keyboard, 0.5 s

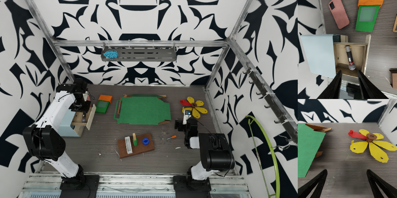R 246 848 484, 0 51 86, 100 1 -1, 91. L -397 713 469, -26 95 17, 97 26 0, 40. Camera 914, 1 78 62, 100 -1 0

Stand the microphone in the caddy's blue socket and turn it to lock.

L> a11 f6 w2 i2 q6 l6 x7
